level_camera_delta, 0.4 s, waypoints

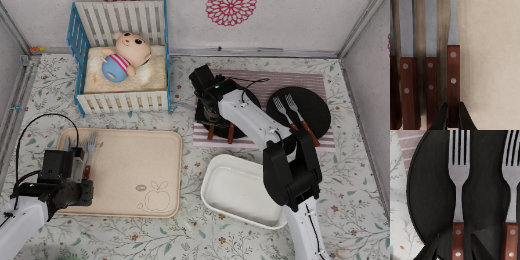R 76 822 459, 3 95 30, 98 2 -18, 41. L -292 831 228, 1 95 32, 100 0 -3, 14. Camera 858, 2 89 45, 100 -3 0

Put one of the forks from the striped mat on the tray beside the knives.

R506501497501500497501 L499505491495500501486
